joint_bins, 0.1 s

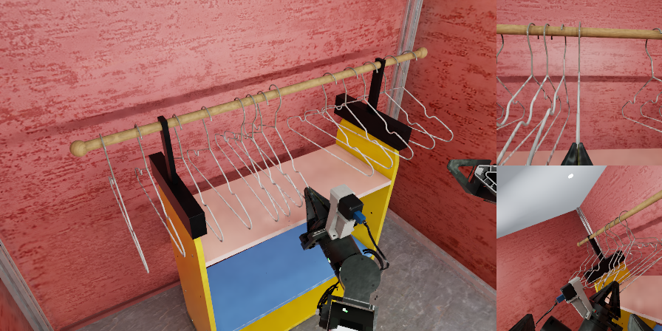R joints -6 62 76 26 -52 63, 267 -192 587, 55 75 38, 81 -36 -46, 70. L joints -47 104 92 47 -39 23, 420 11 511, 89 -3 46, -5 -100 2, 2. Camera -2 351 952, 73 -37 -57, -47 -88 -3

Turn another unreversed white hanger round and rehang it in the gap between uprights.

128 128 128 128 128 128 192 125 125 132 124 125 132 0
